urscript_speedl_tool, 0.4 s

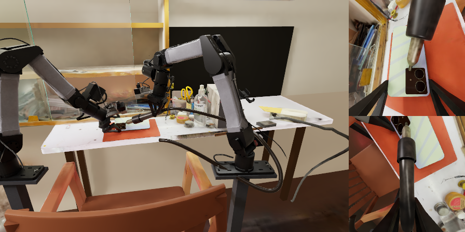R -83 366 900, -20 98 2, 33 4 94, 27. L -267 437 944, 56 66 50, 19 48 -85, 78. Camera 475, 0 39 92, 100 0 0

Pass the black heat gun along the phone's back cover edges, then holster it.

speedl(in_tool([-0.082, 0.038, -0.101, -0.11, 0.25, 0.18]), a=5) # right
rq_move(255) # right
speedl(in_tool([0.007, -0.004, -0.008, -0.03, 0.02, -0.10]), a=5) # left
rq_move(151) # left
